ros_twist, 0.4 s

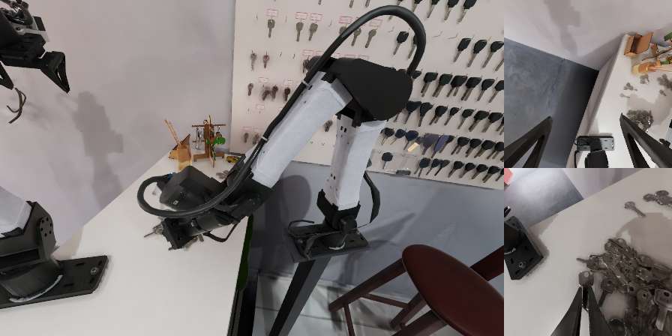R 63 95 39, 40 62 -68, 71 -68 -20, 6. L 267 351 307, 45 0 -89, -1 -100 0, 92. Camera -261 11 415, 81 -25 -52, -23 -97 11

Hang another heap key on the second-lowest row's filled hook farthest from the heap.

right_twist: {linear: {x: -0.001, y: 0.000, z: -0.001}, angular: {x: 0.00, y: 0.01, z: 0.00}}
right_gripper: {position: 0.002}
left_twist: {linear: {x: 0.000, y: 0.000, z: 0.000}, angular: {x: 0.00, y: 0.00, z: 0.00}}
left_gripper: {position: 0.092}
